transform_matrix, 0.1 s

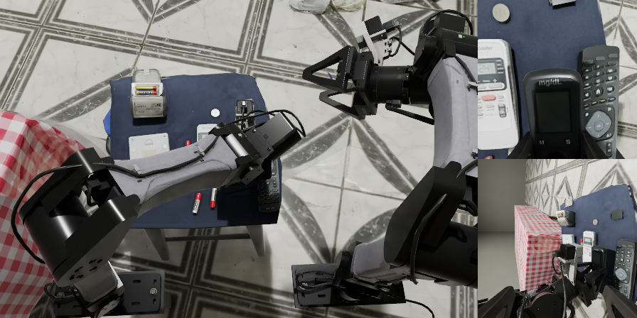R 306 -170 228, 30 86 -42, 3 -45 -89, 89. L 249 -41 36, 37 -1 -93, -5 -100 0, 44. Camera -43 -28 814, 36 0 -93, -4 -100 -1
right matrix: 0.953 0.032 0.301 0.306 -0.255 -0.450 0.856 -0.170 0.163 -0.892 -0.421 0.228; gripper: 0.089
left matrix: 0.928 -0.046 0.370 0.249 -0.044 -0.999 -0.015 -0.041 0.371 -0.002 -0.929 0.036; gripper: 0.044

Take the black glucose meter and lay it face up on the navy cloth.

right matrix: 0.953 0.034 0.301 0.306 -0.254 -0.451 0.856 -0.170 0.165 -0.892 -0.421 0.228; gripper: 0.090
left matrix: 0.918 0.002 0.397 0.247 -0.021 -0.998 0.054 -0.026 0.397 -0.058 -0.916 0.022; gripper: 0.025
